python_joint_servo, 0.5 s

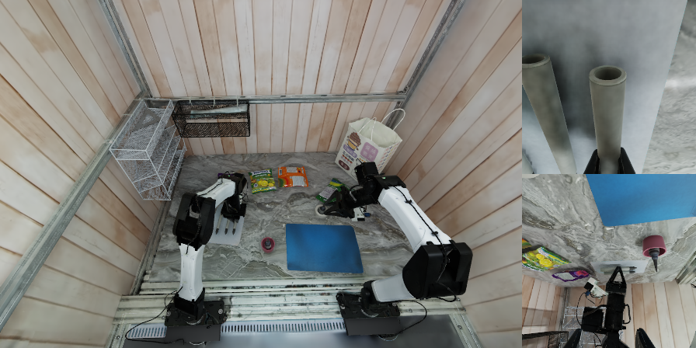R joints 2 84 73 -64 -39 112, 291 -189 208, 16 65 -74, -97 25 1, 39. L joints -19 123 90 -64 2 -11, 353 177 26, -12 1 -99, -15 -99 1, 13. Camera -117 61 905, 64 -1 -76, -3 -100 -2
right.servo_j([0.035, 1.460, 1.269, -1.117, -0.679, 1.961])
right.gripper.move(0.039)
left.servo_j([-0.338, 2.148, 1.575, -1.110, 0.033, -0.184])
left.gripper.move(0.013)

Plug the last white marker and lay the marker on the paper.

right.gripper.move(0.040)
left.servo_j([-0.338, 2.152, 1.545, -1.076, 0.033, -0.171])
left.gripper.move(0.000)
